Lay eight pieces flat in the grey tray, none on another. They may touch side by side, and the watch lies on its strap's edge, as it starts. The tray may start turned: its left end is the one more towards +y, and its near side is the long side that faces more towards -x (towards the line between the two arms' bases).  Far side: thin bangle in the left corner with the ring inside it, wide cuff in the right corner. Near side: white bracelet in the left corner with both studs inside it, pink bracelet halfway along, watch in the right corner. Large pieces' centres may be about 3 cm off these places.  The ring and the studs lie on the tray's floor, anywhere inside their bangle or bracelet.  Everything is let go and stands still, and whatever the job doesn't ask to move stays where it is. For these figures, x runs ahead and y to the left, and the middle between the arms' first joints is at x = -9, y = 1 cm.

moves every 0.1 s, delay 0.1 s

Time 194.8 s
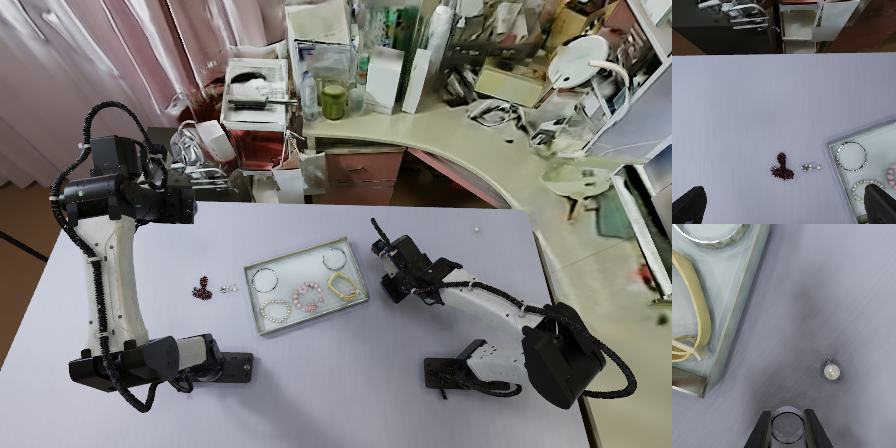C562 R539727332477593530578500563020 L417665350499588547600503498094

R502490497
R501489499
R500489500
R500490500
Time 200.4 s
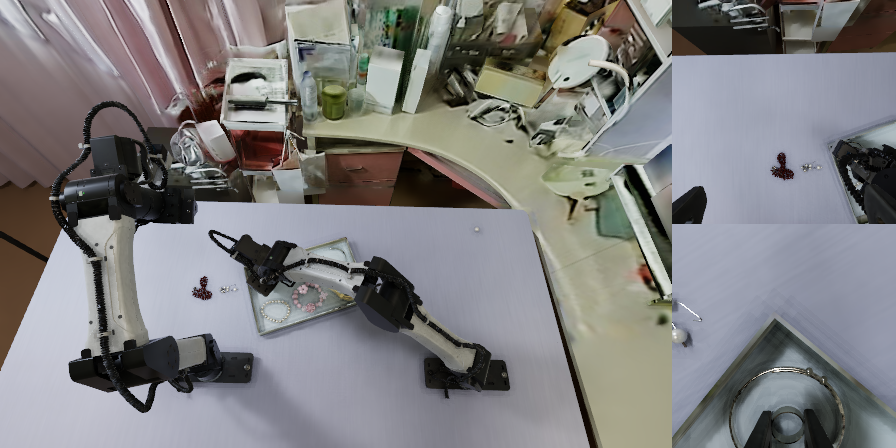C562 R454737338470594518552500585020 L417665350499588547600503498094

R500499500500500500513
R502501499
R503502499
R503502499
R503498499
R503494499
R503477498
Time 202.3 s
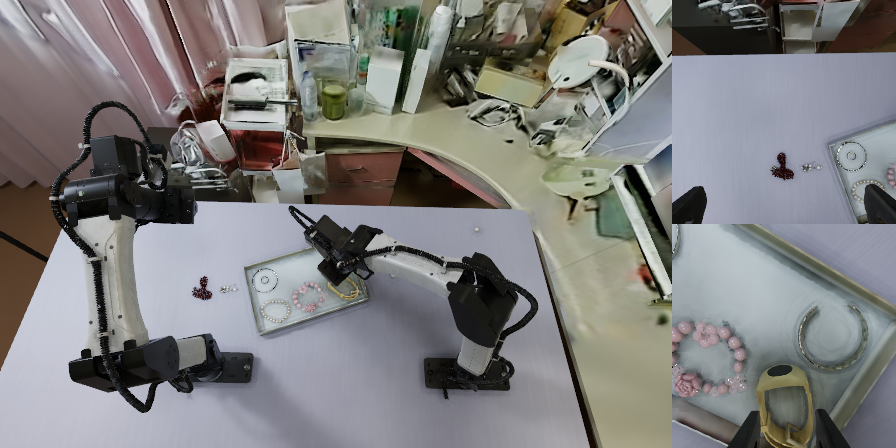C562 R506719339480596521568498573034 L417665350499588547600503498094

R581503509505508507500
R573513507504506506500
R564518505504504506500
R538512505504500507500
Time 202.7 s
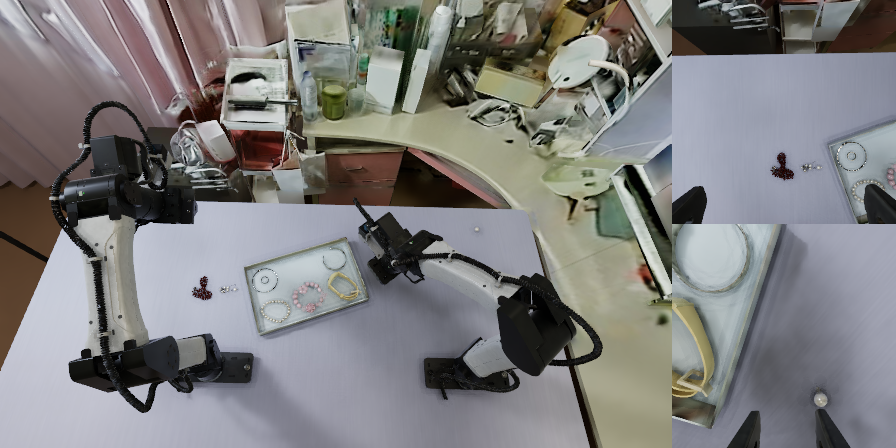C562 R536723341484595525579497562034 L417665350499588547600503498094

R517506504505497507500
R499497505506495508500
R493494503505495507500
R493493501504496507500
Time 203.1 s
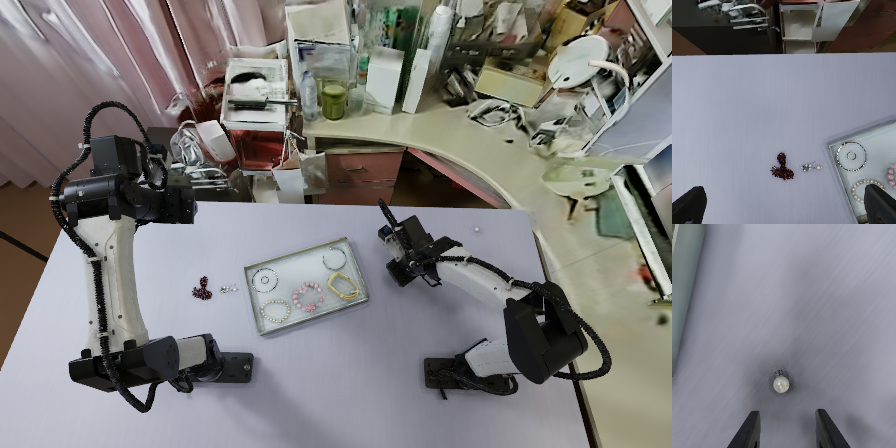C562 R545728342483595526580497560034 L417665350499588547600503498094

R494493501504497506500
R495493500503498506500
R496494500503499505500
R497495500502499504500
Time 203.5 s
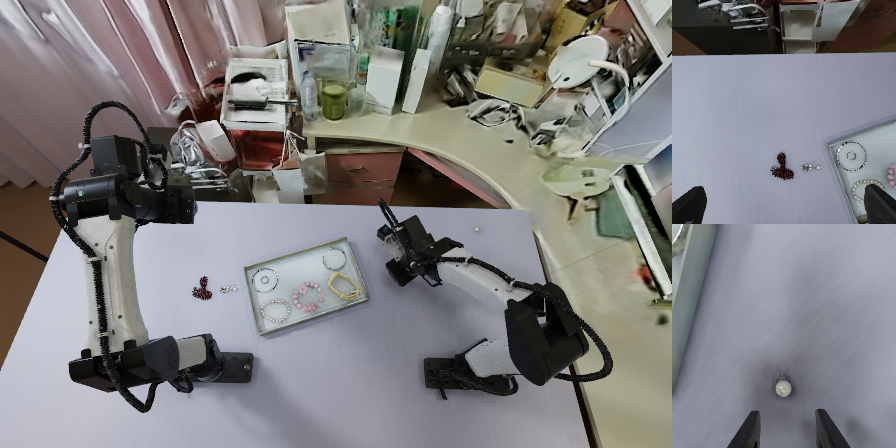C562 R544727342481594527579498562034 L417665350499588547600503498094

R497497500501499503500
hold
hold
hold
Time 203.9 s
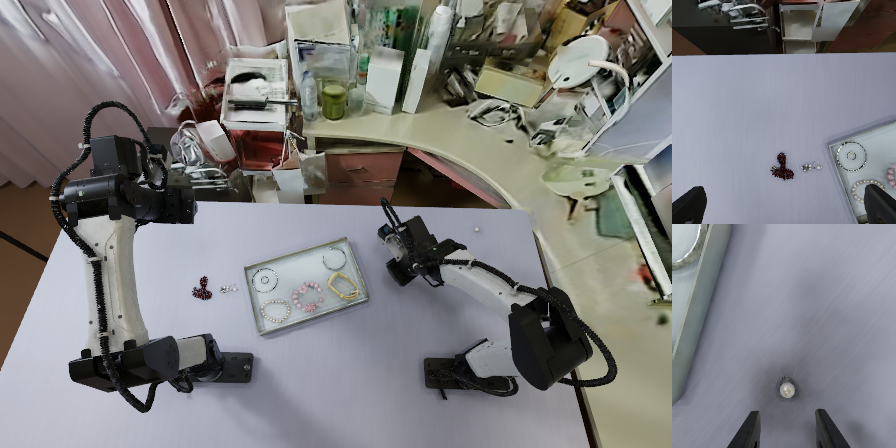C562 R544726342477593528578500563034 L417665350499588547600503498094

hold
hold
R501505500
R501510500
R501519500
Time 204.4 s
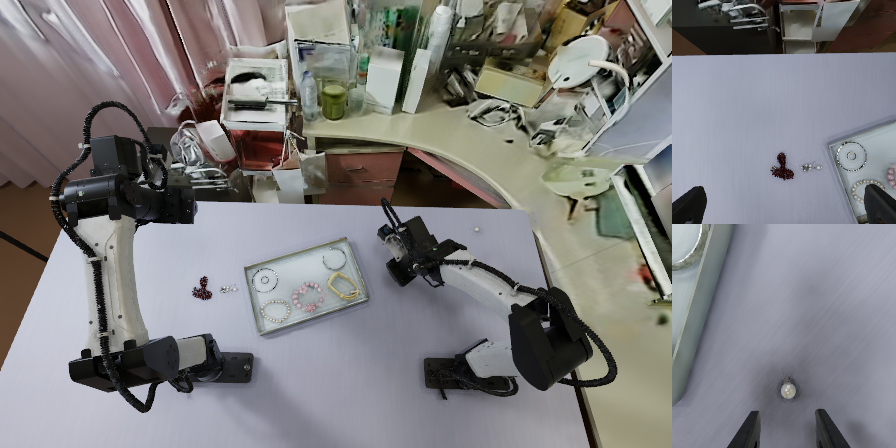C562 R544726342477593528578500563034 L417665350499588547600503498094

R500525502
R499529503
R499531503
R499524503
